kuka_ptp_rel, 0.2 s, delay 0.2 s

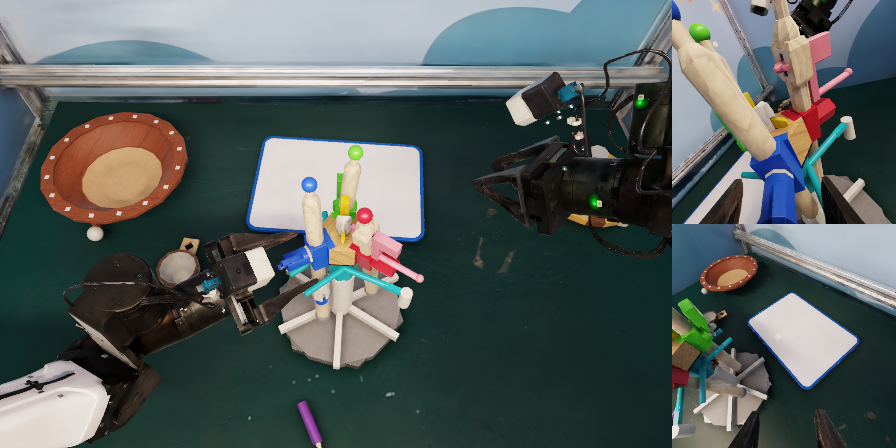R joints 3 77 67 -33 -38 -23, 361 -183 254, 55 64 -54, 72 -69 -9, 37. L joints -28 79 22 57 36 22, 278 50 205, 45 -89 0, -83 -42 -37, 58. Camera 4 10 703, 54 -1 -84, -1 -100 1

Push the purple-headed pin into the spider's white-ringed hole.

R: PTP_REL {A1 1.46, A2 -3.57, A3 -2.00, A4 -3.08, A5 1.26, A6 2.73}
R: GRIP(37.4)
L: PTP_REL {A1 1.49, A2 -1.79, A3 -1.74, A4 -0.34, A5 2.40, A6 -0.28}
